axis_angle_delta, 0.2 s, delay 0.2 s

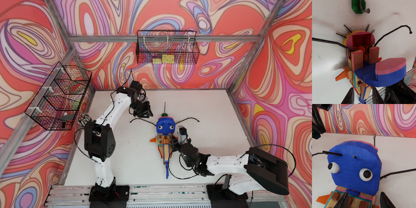R 269 -45 144, 92 31 -24, 30 -95 -8, 42. L 368 96 184, 3 -54 -84, 2 -84 55, 25. Camera -116 69 891, 63 -1 -78, -1 -100 0

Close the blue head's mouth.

right position: 3.0 1.0 0.3; rotation: 0.36 -0.70 -0.61 2.0; gripper: 4.3
left position: -0.2 0.1 -0.7; rotation: 0.13 0.99 0.00 2.0; gripper: 2.6
